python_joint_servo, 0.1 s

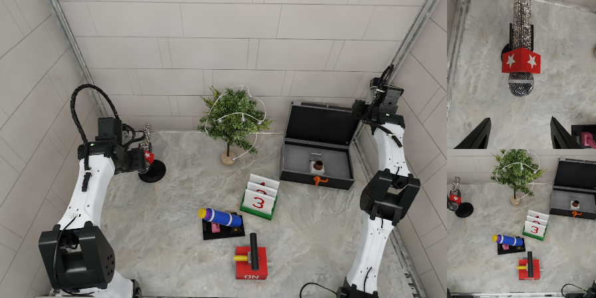R joints -17 138 140 -31 -7 -3, 648 -481 261, 86 -14 -48, 16 99 0, 55. L joints 8 89 84 -53 5 -3, 389 341 227, 52 -2 -85, 13 -99 9, 66. Camera -129 54 922, 65 -1 -76, 0 -100 1
right.servo_j([-0.299, 2.406, 2.443, -0.539, -0.127, -0.053])
right.gripper.move(0.055)
left.servo_j([0.144, 1.555, 1.466, -0.932, 0.087, -0.058])
left.gripper.move(0.066)

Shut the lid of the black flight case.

right.servo_j([-0.291, 2.412, 2.447, -0.563, -0.117, -0.042])
right.gripper.move(0.056)
left.servo_j([0.153, 1.561, 1.475, -0.956, 0.100, -0.044])
left.gripper.move(0.067)
